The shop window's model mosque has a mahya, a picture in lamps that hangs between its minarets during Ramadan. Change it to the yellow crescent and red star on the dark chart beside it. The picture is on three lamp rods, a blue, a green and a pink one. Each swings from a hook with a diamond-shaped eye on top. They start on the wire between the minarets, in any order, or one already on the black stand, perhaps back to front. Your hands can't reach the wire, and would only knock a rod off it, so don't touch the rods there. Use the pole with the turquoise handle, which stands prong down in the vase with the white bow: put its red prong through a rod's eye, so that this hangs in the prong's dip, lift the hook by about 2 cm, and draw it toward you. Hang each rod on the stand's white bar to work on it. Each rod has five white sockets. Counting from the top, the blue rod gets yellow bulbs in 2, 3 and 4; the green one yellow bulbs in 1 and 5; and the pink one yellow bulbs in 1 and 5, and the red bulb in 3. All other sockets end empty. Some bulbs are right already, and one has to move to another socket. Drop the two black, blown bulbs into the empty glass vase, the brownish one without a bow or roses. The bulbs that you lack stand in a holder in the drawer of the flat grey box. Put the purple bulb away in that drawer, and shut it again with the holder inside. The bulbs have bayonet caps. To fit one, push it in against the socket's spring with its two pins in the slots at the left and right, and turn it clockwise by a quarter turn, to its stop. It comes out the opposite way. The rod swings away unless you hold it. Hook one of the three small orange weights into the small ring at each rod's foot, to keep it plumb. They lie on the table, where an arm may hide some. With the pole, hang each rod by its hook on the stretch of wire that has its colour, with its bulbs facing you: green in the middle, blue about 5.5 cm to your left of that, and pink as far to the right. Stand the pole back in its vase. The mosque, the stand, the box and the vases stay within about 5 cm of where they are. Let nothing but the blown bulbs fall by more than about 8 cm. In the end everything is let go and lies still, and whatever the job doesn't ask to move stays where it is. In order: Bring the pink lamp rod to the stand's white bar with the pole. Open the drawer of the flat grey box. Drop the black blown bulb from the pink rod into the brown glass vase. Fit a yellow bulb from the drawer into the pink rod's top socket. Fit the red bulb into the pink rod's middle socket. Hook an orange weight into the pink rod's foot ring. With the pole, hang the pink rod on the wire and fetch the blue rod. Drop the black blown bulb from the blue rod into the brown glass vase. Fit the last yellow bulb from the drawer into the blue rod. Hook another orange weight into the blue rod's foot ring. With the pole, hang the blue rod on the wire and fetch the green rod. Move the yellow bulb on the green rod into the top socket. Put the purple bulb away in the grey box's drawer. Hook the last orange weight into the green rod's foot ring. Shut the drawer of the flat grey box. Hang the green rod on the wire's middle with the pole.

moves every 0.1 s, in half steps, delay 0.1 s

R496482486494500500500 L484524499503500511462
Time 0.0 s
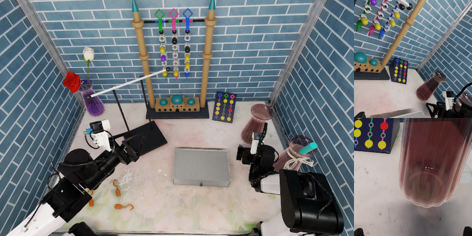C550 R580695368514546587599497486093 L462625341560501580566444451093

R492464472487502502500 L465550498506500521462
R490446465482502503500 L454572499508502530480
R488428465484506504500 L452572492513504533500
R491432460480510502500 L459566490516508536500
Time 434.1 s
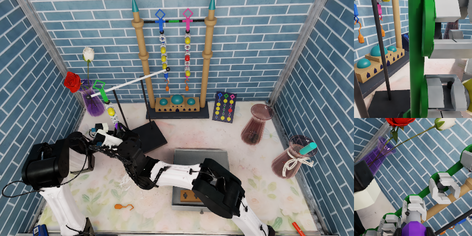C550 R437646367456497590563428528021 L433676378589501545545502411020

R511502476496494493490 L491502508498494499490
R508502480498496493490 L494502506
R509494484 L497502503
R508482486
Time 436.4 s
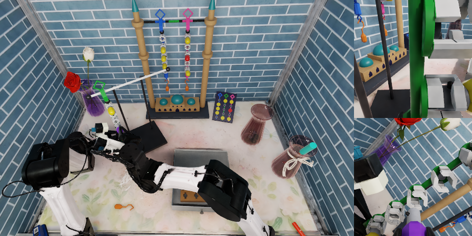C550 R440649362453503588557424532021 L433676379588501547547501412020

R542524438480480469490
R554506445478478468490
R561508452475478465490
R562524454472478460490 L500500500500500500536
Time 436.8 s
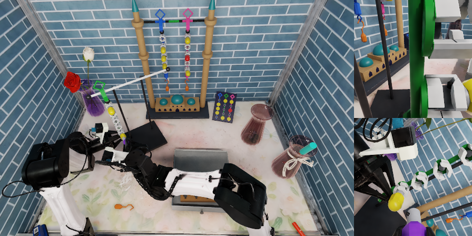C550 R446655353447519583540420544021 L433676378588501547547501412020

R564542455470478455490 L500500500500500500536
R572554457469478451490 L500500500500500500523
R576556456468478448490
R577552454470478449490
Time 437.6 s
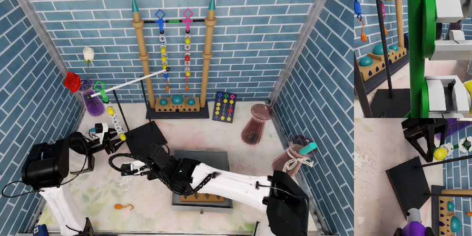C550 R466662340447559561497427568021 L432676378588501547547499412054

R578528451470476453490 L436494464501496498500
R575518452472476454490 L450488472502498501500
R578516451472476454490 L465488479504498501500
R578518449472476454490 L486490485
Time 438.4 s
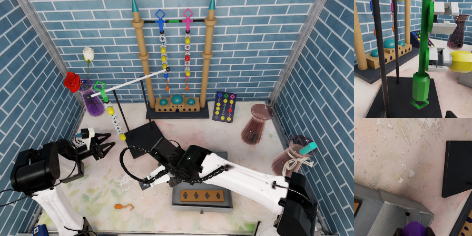C550 R485669328468588534456454577021 L420677372586501552552496414054

R585526447470476449490 L499494496
R580532449469478451490 L499494498
R577538454469478451490 L499496498
R563544465472482456490
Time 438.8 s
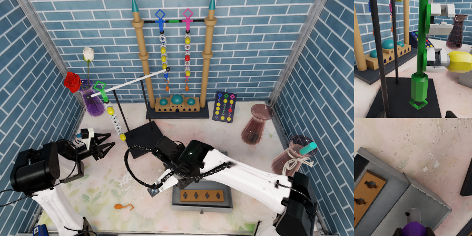C550 R493670323480595523442470575021 L420676372586501551551497414054

R550546471476484463490
R536556479481488473490
R528566483484492478490
R527562485485496481490
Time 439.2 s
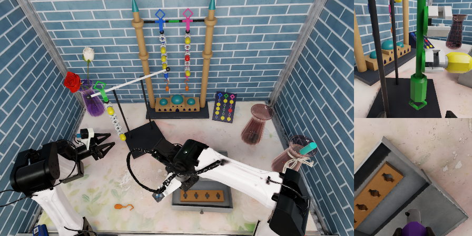C550 R497674321490598517434481572021 L420676372586500551551498414054

R528560483485498481490
R531552482486498483490
R534552479486498483490
R534548479485498481490
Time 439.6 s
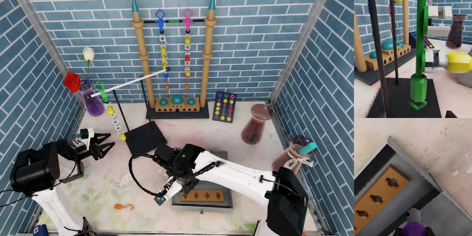C550 R498681321493599515432484572021 L420676372586500551551498414054

R531540480486500483490
R531536482486500483490
R533540481484500483490
R534538479485500481490
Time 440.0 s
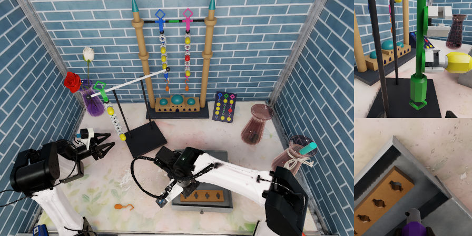C550 R499684320494599514432485572021 L420676372586500551551498414054

R534540479485500481490
R534536479485500481490
R534530479484500483490
R531524480486500483490
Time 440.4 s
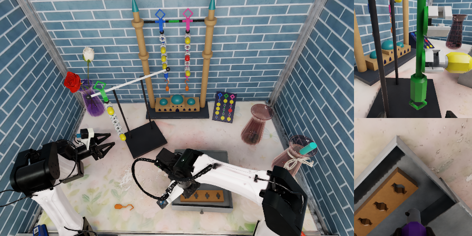C550 R500687320495599513432487572021 L420676372586500551551498414054

R531522480486500483490
R531522480486500483490
R531522480486500483490
R529520482488500484490
R524512484490500486490
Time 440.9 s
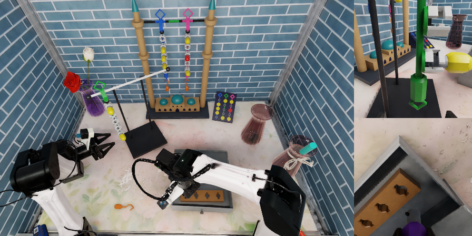C550 R501689319497599512432490572021 L420676372586500551551498414054

R516506488492498491490
R510500495
R504498499
hold
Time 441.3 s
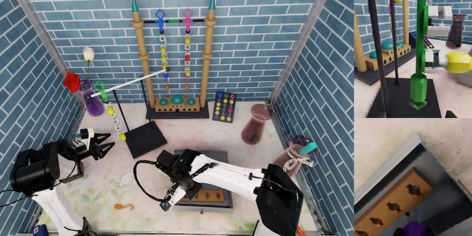C550 R504690317502600507431496572021 L420676372586500551551498414054

R498498501
R496498501
R496498501
R496498501
R495498503
R496498501
R496498501
R497498503
R492510506502502501490
R489520509504504501490
R486524510
R491526508
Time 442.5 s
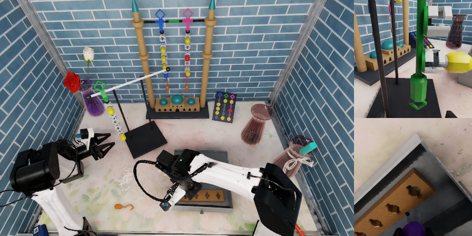C550 R503691318502600507431496572021 L420676372586500551551498414054

R498526506501504498490
R504528501
R506528500498504493490
R507524498499504496490
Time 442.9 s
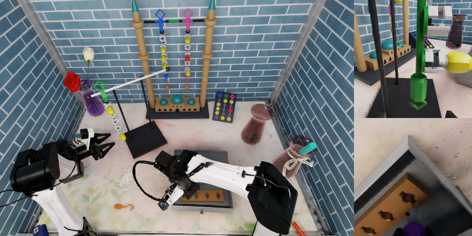C550 R502694319502600507431496572021 L420676372586500551551498414054

R507522498500504494490
R507522498500504494490
R509520499500502494490
R509516499
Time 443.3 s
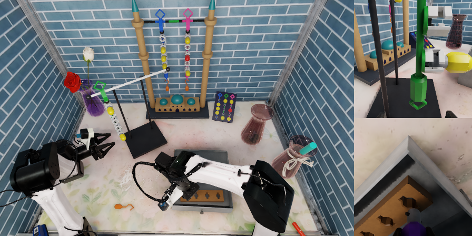C550 R502696319503600506432498573021 L420676372586500551551498414054

R507510498
R509508499
R509510497
R507508498
R504504499
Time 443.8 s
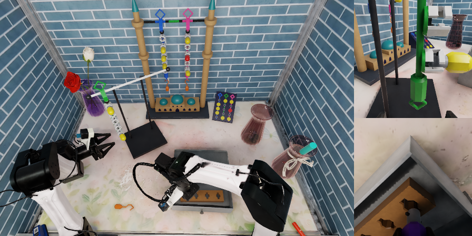C550 R502697318504600506432499573021 L420676372586500551551498414054

hold
hold
hold
hold
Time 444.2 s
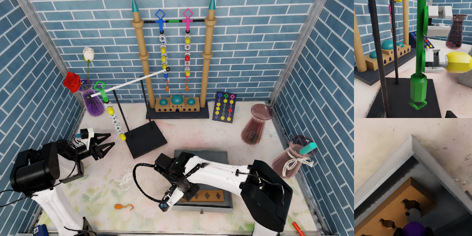C550 R502698318505600506432499573021 L420676372586500551551498414054

R501508498498500499490
R501514498497500497490
R501518498
R501518498495500496490
R500510500
R500512500
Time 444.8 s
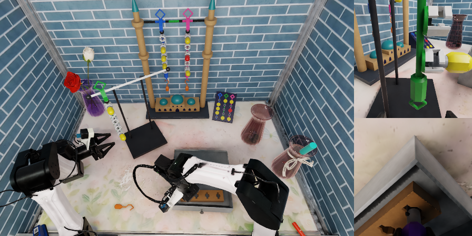C550 R503700318507600505432501573021 L420676372586500551551498414054

R502514499497500497490
R502512499
R502510499
R502504499
